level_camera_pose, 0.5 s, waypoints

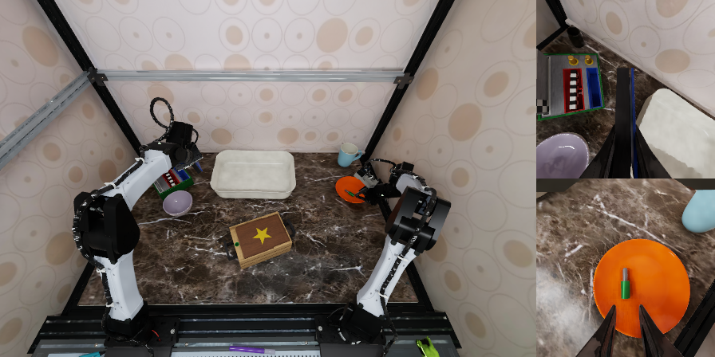R 401 751 537, -42 79 45, 72 -1 69, 30. L -301 607 605, -15 73 66, 85 -24 46, 21. Camera 795, 1 77 64, 100 -1 0
R600688384458579545572499569030 L425652401485573566585476546021

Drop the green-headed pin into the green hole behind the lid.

R599688385455578544570500571030 L408660407460573555579497561010
